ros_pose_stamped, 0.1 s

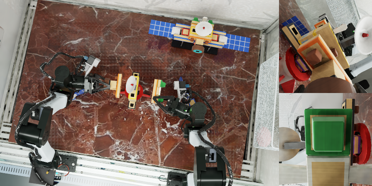R 320 -100 156, 26 96 -5, -1 -5 -100, 31. L 350 104 160, 5 -100 -1, -42 -3 91, 51. Camera 126 -62 1361, 17 3 -98, 15 -99 0
right_pose: {position: {x: 0.3198, y: -0.1003, z: 0.1562}, orientation: {x: -0.720, y: 0.096, z: -0.091, w: 0.682}}
right_gripper: {position: 0.0308}
left_pose: {position: {x: 0.3498, y: 0.1045, z: 0.1600}, orientation: {x: 0.697, y: -0.136, z: 0.169, w: 0.683}}
left_gripper: {position: 0.0512}

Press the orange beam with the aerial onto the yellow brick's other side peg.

right_pose: {position: {x: 0.3192, y: -0.0823, z: 0.1678}, orientation: {x: -0.702, y: 0.079, z: -0.084, w: 0.703}}
right_gripper: {position: 0.0000}
left_pose: {position: {x: 0.3509, y: 0.1023, z: 0.1666}, orientation: {x: 0.685, y: -0.173, z: 0.190, w: 0.681}}
left_gripper: {position: 0.0107}
